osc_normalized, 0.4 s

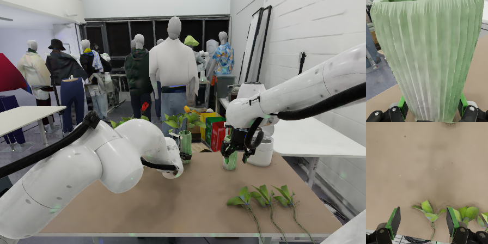R 457 -241 157, 11 9 -99, 15 -99 -7, 75. L 741 -29 47, 75 -56 -35, -60 -80 0, 72. Camera -304 -32 606, 94 1 -33, 1 -100 -1

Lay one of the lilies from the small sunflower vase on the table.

[0.220, 0.058, 0.195, 0.087, -0.279, 0.348, -0.79, 0.002, -0.004, -0.003, 0.000, 0.002, -0.003, 0.22]
